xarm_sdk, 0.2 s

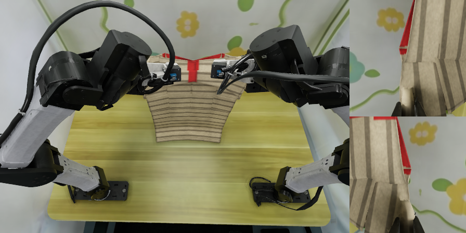R 230 -128 441, 84 20 -50, 51 -2 86, 12. L 228 130 437, 84 -20 -51, -52 -1 -85, 12. Camera -165 33 837, 51 3 -86, 2 -100 -2
right.set_servo_cartesian([230.2, -127.7, 440.5, 120.2, -6.6, 99.5])
right.set_gripper_position(111)
left.set_servo_cartesian([228.4, 130.2, 436.9, -120.8, -6.6, -99.3])
left.set_gripper_position(112)

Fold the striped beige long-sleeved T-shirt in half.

right.set_servo_cartesian([253.3, -119.1, 408.1, 127.7, -7.9, 100.5])
right.set_gripper_position(0)
left.set_servo_cartesian([253.6, 119.3, 406.6, -128.4, -8.2, -100.3])
left.set_gripper_position(0)
